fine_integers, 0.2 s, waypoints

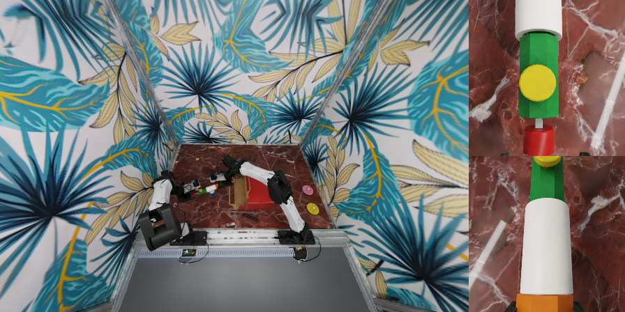R 282 155 98, -27 66 -70, 92 38 0, 33. L 217 305 107, 18 -47 -86, -92 -38 2, 45. Camera -105 62 890, 63 -2 -78, -1 -100 2
28211,15454,9763,-13507,-20161,-5602,3276,21659,30489,10709,23034,-15337,6078,4465

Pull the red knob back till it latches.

28211,15454,9763,-13507,-20161,-5602,0,22205,29864,9897,23120,-15212,6556,4364
